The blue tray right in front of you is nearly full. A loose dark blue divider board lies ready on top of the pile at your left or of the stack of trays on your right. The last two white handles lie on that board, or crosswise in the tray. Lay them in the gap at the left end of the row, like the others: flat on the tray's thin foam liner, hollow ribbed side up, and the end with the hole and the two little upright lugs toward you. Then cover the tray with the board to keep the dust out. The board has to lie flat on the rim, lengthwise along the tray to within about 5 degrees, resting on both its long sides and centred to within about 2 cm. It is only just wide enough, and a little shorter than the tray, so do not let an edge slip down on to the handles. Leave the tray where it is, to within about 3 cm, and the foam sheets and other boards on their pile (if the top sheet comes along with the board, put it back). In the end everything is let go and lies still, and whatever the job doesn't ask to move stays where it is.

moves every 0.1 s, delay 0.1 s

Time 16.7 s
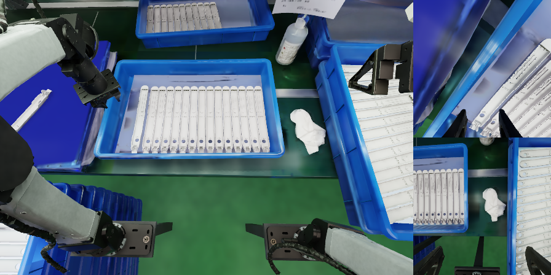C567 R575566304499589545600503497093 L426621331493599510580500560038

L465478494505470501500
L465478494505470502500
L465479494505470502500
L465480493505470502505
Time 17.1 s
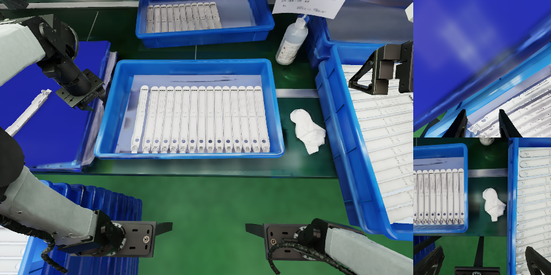C567 R575566304499589545600503497093 L415620329490599508560499580038

L465481492504470502505
L465482492503470502500
L465484492503470502500
L465487491502470501500
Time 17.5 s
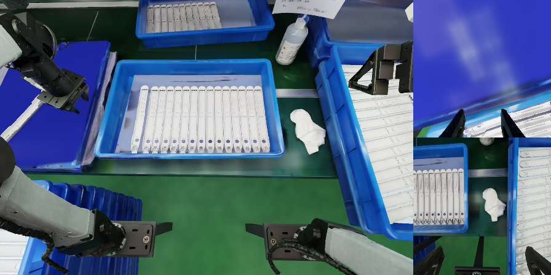C567 R575566304499589545600503497093 L405617327488599507535497594043

L465492489500470501500
L465493489499470500500
L466493489499471501500
L466492488500471501500
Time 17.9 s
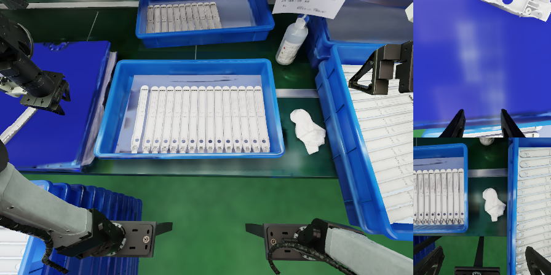C567 R575566304499589545600503497093 L395616325486599504507496600043

L467492487500470501500
L467492487499470500500
L466493487499470500500
L467493487499470500505
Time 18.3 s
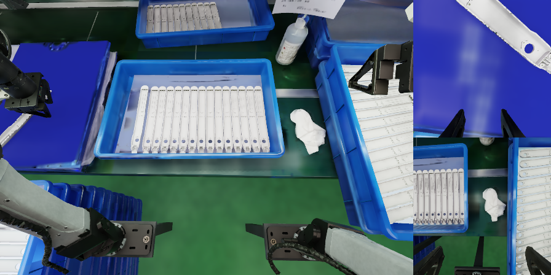C567 R575566304499589545600503497093 L384615322486599501479496598043

L468494485498470500505
L469493485498470500500
L469493484498471500500
L470493483498470499500
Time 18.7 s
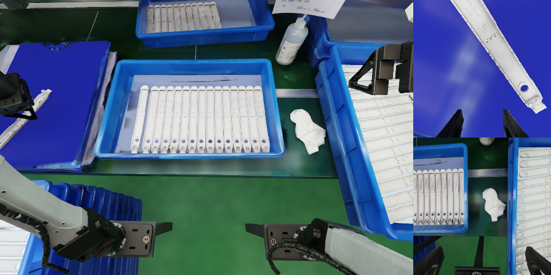C567 R575566304499589545600503497093 L373615320487599498452496588047

L470493483498470499500
L472494483497472499500
L477495484497475499500
L483495485497479499500
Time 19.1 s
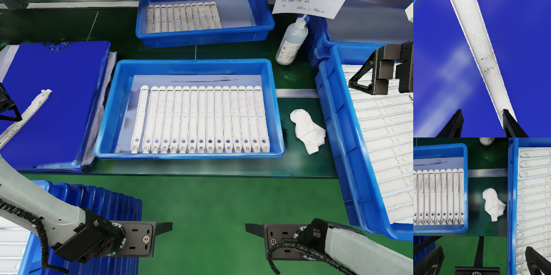C567 R575566304499589545600503497093 L363614318489599495430495571047

L491495487497485499500
L493495488497487499500
L493495488497488499500
L491495489497488499500
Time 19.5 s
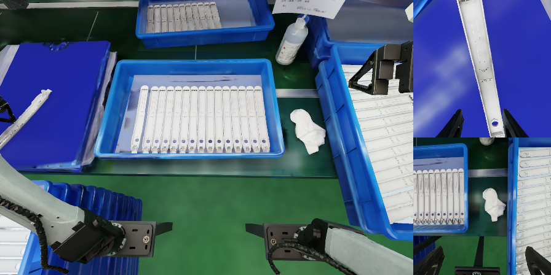C567 R575566304499589545600503497093 L359614316490599494421496561047

L491496488497489499500
L492496488497489499500
L493496488497490499500
L494496489497491499500
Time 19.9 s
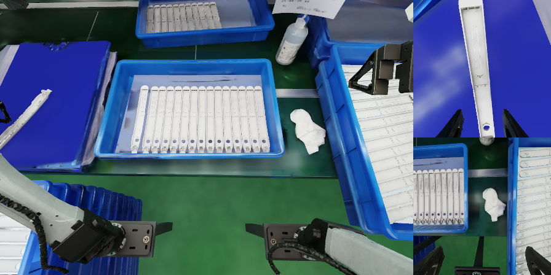C567 R575566304499589545600503497093 L356614315491599493416496553047

L497496490497493499500
L500497490497495499500
L501496491497496499500
L501496491497497499500
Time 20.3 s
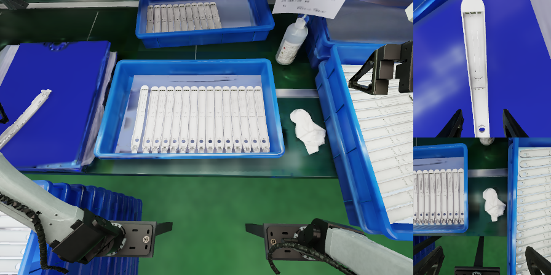C567 R575566304499589545600503497093 L354614315492599492413497549047

L500496491497497499500
L500497493
L499499495
L500500497
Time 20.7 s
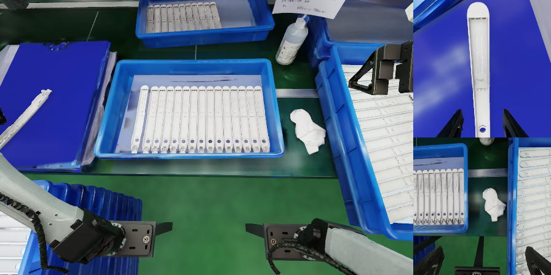C567 R575566304499589545600503497093 L354613313493599490412498547047

hold
hold
hold
hold
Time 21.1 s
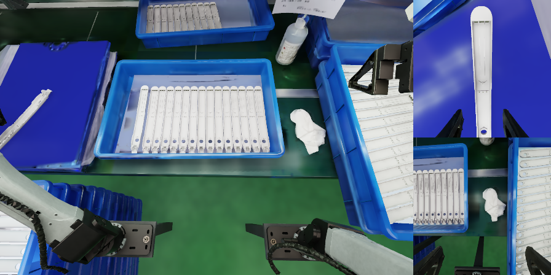C567 R575566304499589545600503497093 L355613313493599489412499547047

L499511499500500499500
L498519498
L498523497499499498500
L497521499500500499505
L496516502501500500505
L498517502
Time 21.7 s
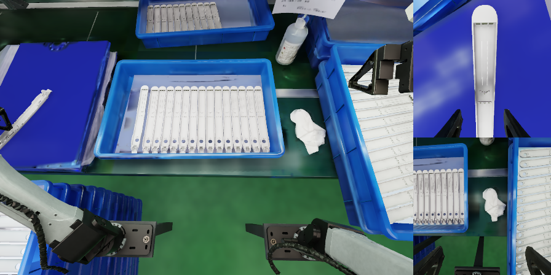C567 R575566304499589545600503497093 L354619311495599487411502546051

L499514501
L499514501
L499513501
L499512501
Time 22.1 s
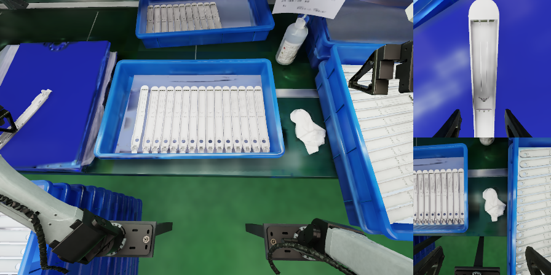C567 R575566304499589545600503497093 L354622311496599487411502546052

L499513500
L499512500
L499508500
L500505501
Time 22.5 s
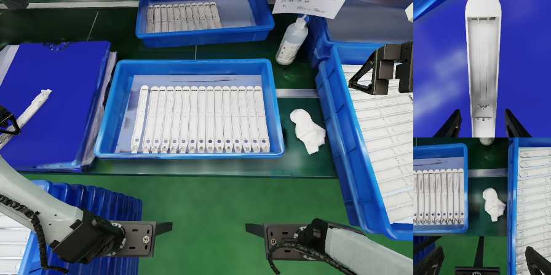C567 R575566304499589545600503497093 L354625311496599487411502545052

L501504501
L501503500
L501503500
L501502500
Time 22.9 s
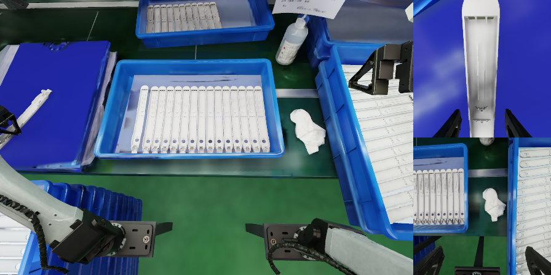C567 R575566304499589545600503497093 L353626311495599487411502545052

hold
hold
hold
hold
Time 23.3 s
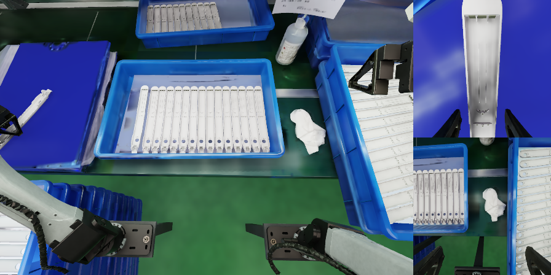C567 R575566304499589545600503497093 L353627311496599487411502545052

L501498501
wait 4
L501498500501500500463
L501498501501500500463
L501498500501500500480
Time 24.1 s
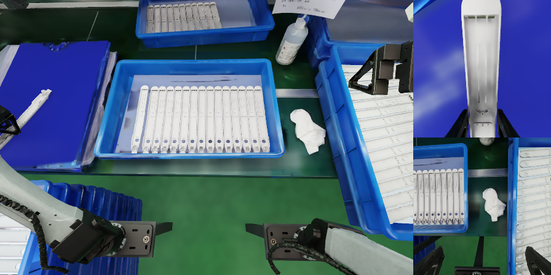C567 R575566304499589545600503497093 L354627311496599487411502546030

L500497500501500500491
L500497501501500500491
L500497501501500500491
L503485502
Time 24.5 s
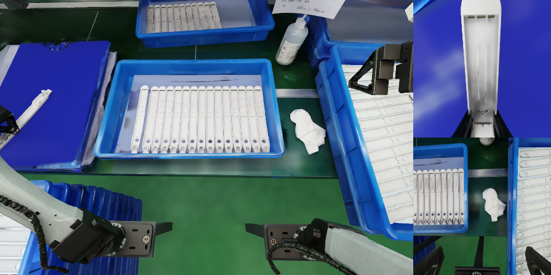C567 R575566304499589545600503497093 L354627311496599487411502546025

L506472503501501500490
L515466506500509500490
L522464509500517501490
L534469510499524501490
L542471513499527501490
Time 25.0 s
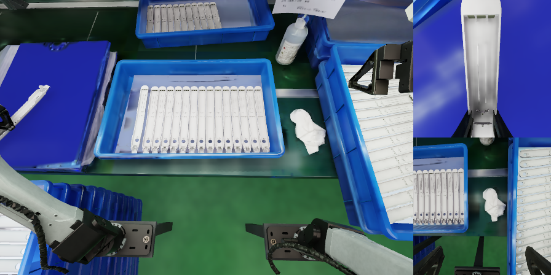C567 R575566304499589545600503497093 L356620312495599488415502553025

L531478509499520502490
L523484508499520503490
L519490506499521503490
L518492505498524503490
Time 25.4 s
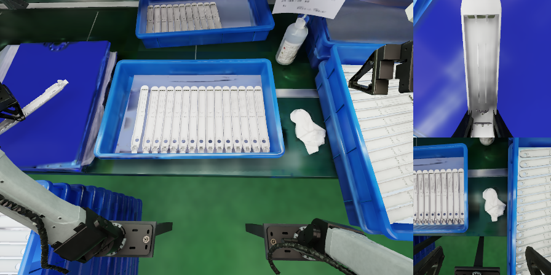C567 R575566304499589545600503497093 L368615316493599489430503571025

L517490508500527504490
L518489511501529505490
L518489511501529505490
L517490511501529506490
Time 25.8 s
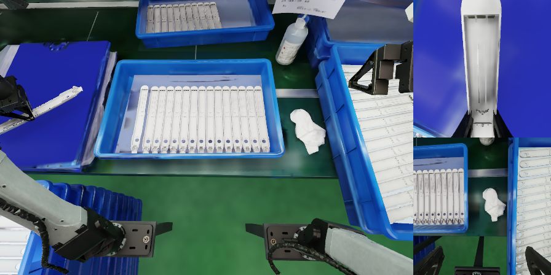C567 R575566304499589545600503497093 L375615317492599490450505587025

L518491512501529506490
L519492512501529506490
L519492513501529506490
L519492514501528506490
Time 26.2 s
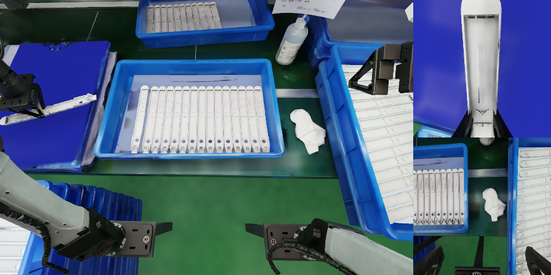C567 R575566304499589545600503497093 L383615319489599493477504597025

L519492513501528506490
L519492513501528506490
L519491513501528505490
L519491514502528505490
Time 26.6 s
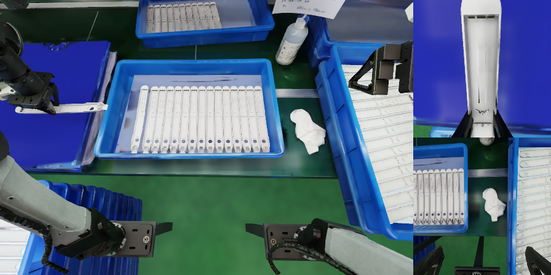C567 R575566304499589545600503497093 L391615322487599496505505600025

L520492514502529505490
L521492513502529505490
L521492514502529505490
L521492515503528505490
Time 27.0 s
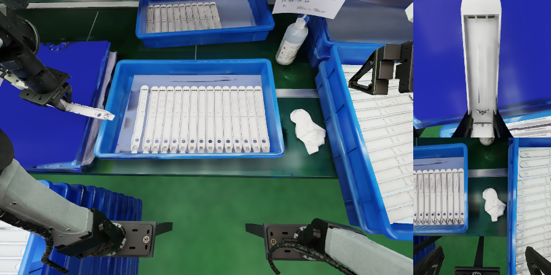C567 R575566304499589545600503497093 L399614325485599500533505594025

L522492515503528504490
L523492514503528504490
L523492515503528504490
L523493515503529503490
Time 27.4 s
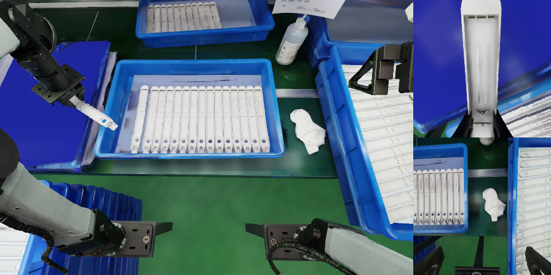C567 R575566304499589545600503497093 L407614327485599503558506582025

L523493516503529503490
L523495515503529502490
L523496515503529502490
L523497515503529502490
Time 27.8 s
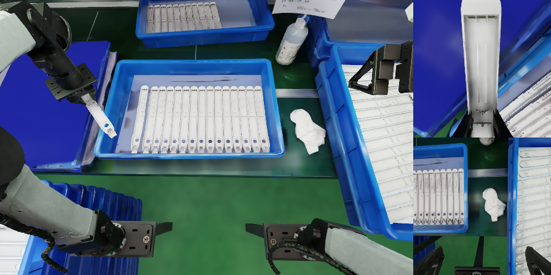C567 R575566304499589545600503497093 L414615330485599507578508562025

L521498515504529502490
L525503516504528501490
L528509517504528501490
L528517519505526501490
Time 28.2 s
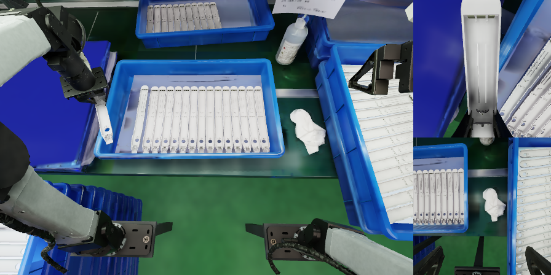C567 R575566304499589545600503497093 L421617331487599509592508538025

L524523518505523501490
L519524518505519501490
L512516517505513500490
L509515518504510500490
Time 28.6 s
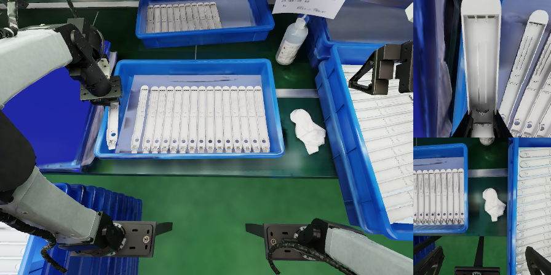C567 R575566304499589545600503497093 L428624333489599512598508517025

L509518516503509500490
L510521513502509500490
L510521510501508500490
L509516511502507500490
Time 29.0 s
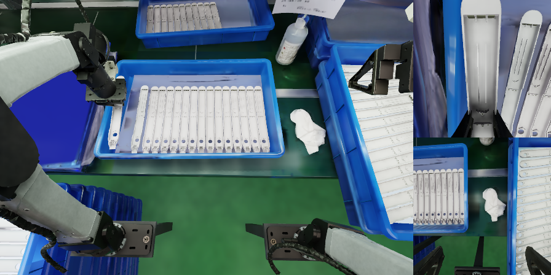C567 R575566304499589545600503497093 L429628335490598515599509509025

L508514511502506500490
L508514511502505500490
L508515510502505500490
L508515509501505500490
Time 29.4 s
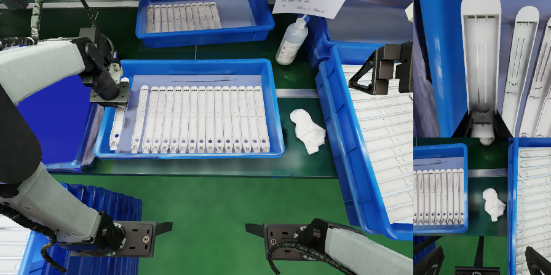C567 R575566304499589545600503497093 L430631335490598516599509504025

L507511509501504499490
L506508509501503499490
L505507508
L505506508
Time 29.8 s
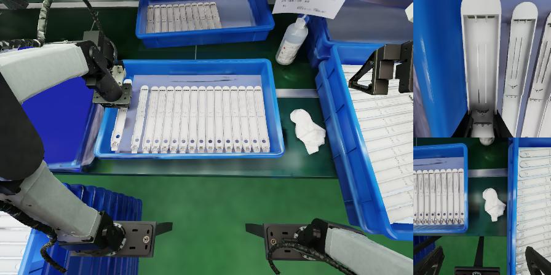C567 R575566304499589545600503497093 L431632336491598515600509501025

L505506508
L505506507
L504504507
L503501506
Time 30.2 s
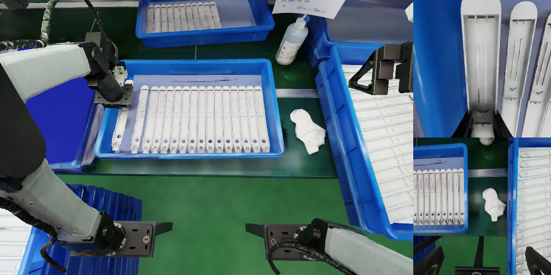C567 R575566304499589545600503497093 L431634336491598515600509501025

L501498505
L500497504
L500497503
L500498503
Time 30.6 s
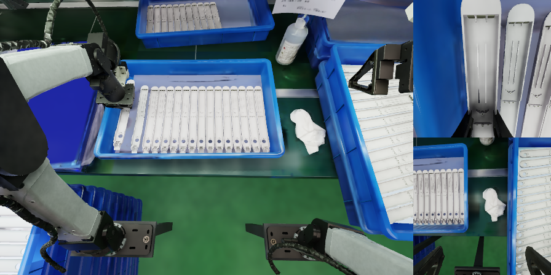C567 R575566304499589545600503497093 L432634337492598516600508500025

L500498502
hold
hold
hold
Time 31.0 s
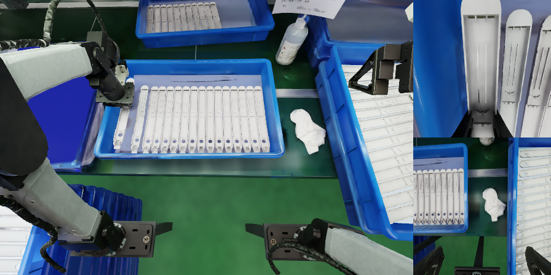C567 R575566304499589545600503497093 L432634338492598517600509500025

hold
L500508500
L500514500501500500490
L500517500
L500519497
L500519496
L500517495
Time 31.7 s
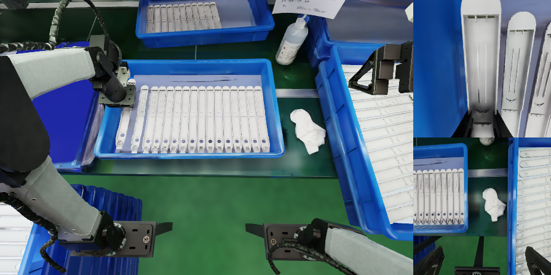C567 R575566304499589545600503497093 L432637339492598519600509500025

L500514495
L500513495
L500514495
L500515494
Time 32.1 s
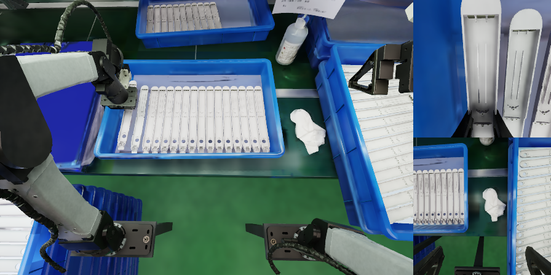C567 R575566304499589545600503497093 L432640340491598519600509500025

L500515493
L500512493
L500509493
L500507493
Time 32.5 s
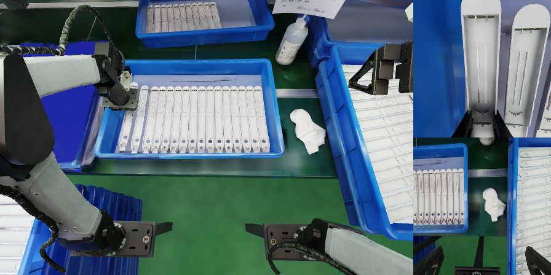C567 R575566304499589545600503497093 L432642340491598519600509500025

L500507492
L500507492
L500507492
L500505493
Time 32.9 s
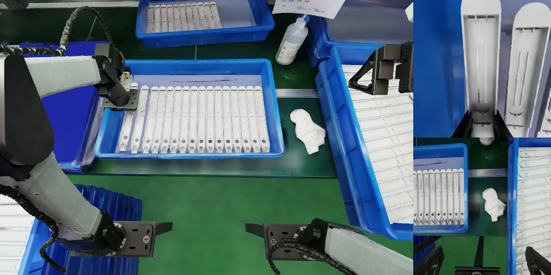C567 R575566304499589545600503497093 L432643339492598519600509500025

L500503496
hold
hold
hold
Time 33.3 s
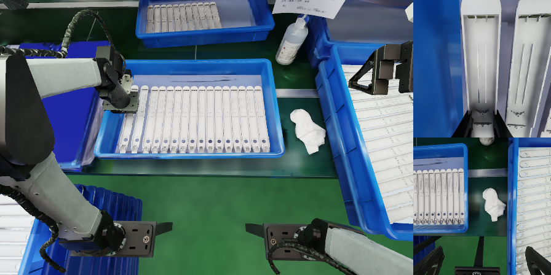C567 R575566304499589545600503497093 L432644338492598518600509500025

hold
L500500500500501500514
L500500500500501500509
L500500500500501500506
hold
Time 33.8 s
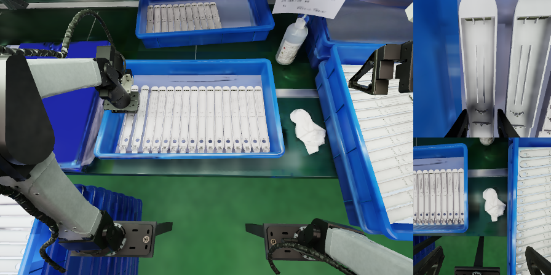C567 R575566304499589545600503497093 L433644338492598518600508500035

hold
hold
L499486498
L500473496
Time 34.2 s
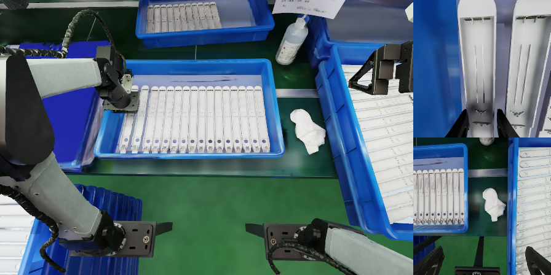C567 R575566304499589545600503497093 L433644338492598518600508499034

L499453494500499504500
L499433494501499507500
L495421490503499512500
L492420480503498516500
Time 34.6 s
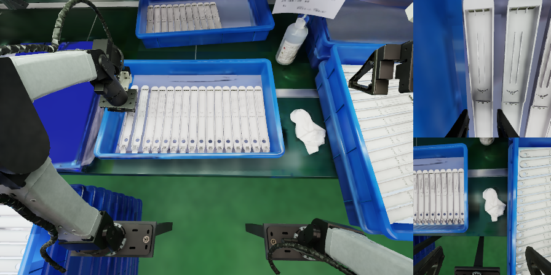C567 R575566304499589545600503497093 L433635336490598515599511498034

L487441463499496520505
L482460455497495522505
L482476459496495520500
L480485456496494520500
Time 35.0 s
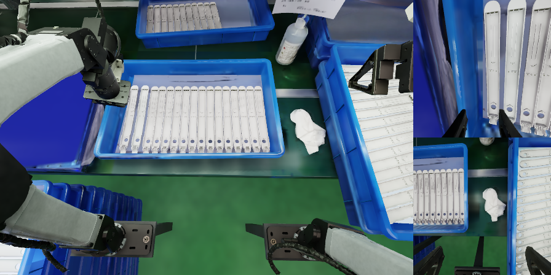C567 R575566304499589545600503497093 L432618327474595516596527497038

L479486457498494520500
L479484454499495521500
L479481455501495521507
L478481457502495521507
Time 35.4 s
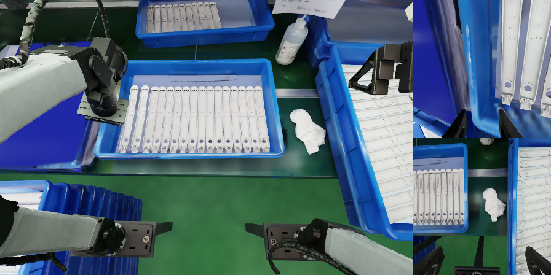C567 R575566304499589545600503497093 L428618313458590510590542496040

L478483457502495521500
L476486459501495521500
L475489464501495520500
L476491470502495519500
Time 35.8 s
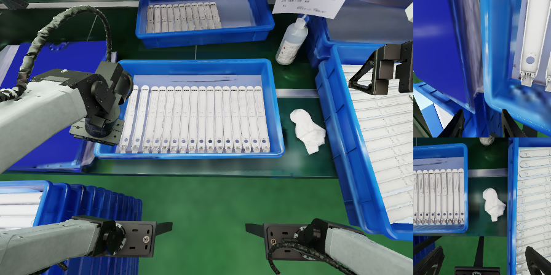C567 R575566304499589545600503497093 L424617300443582507582557495045

L477495482503496514500
L479497492504497510500
L481498499505498506500
L483497503505499505500
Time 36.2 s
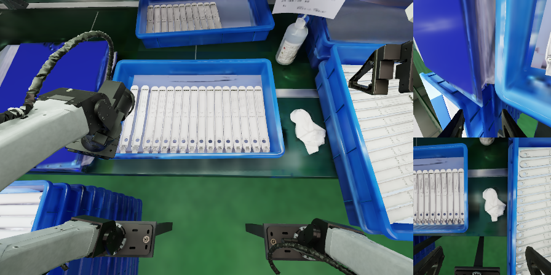C567 R575566304499589545600503497093 L419619293435576504576565495045

L486497504505500504500
L488496504505500504500
L488496503504500504500
L488496503504499504500
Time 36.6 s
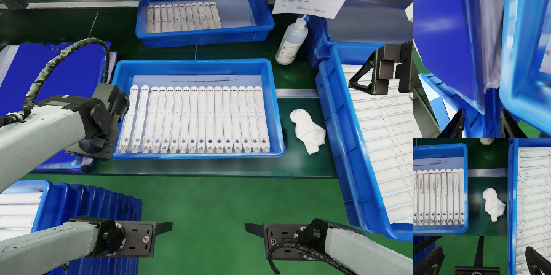C567 R575566304499589545600503497093 L416621293434575505575566496045

L488496502504499504500
L490494502504499504500
L492492502504500504500
L494491502504500504500
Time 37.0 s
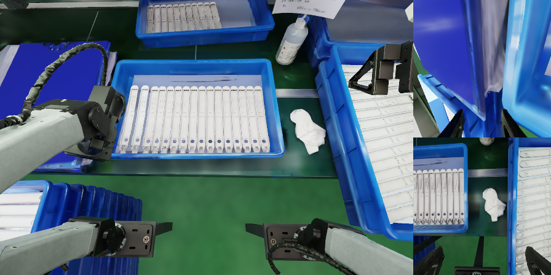C567 R575566304499589545600503497093 L414623293434575505575566496045

L494490501504499503500
L494490501503499503500
L494491501503499503500
L495492501503499503500
